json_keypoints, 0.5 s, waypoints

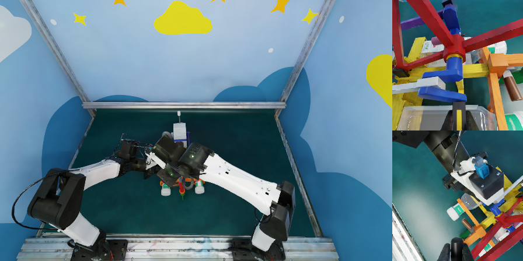R 216 45 235, 29 41 -86, 82 -57 0, 12. L 305 73 94, 11 -87 -48, -99 -7 -11, 11. Camera -99 -61 871, 63 -1 -78, -1 -100 0
{"right": {"points": [181.3, -4.8, 339.0, 202.5, 53.7, 235.2, 228.6, 35.9, 235.2]}, "left": {"points": [291.2, 177.4, 152.3, 289.4, 72.2, 92.4, 320.5, 74.4, 96.0]}}

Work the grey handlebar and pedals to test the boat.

{"right": {"points": [181.3, -4.8, 339.1, 206.6, 50.7, 235.3, 224.6, 38.5, 235.3]}, "left": {"points": [310.1, 179.3, 163.6, 313.4, 75.0, 103.4, 333.7, 76.4, 105.6]}}
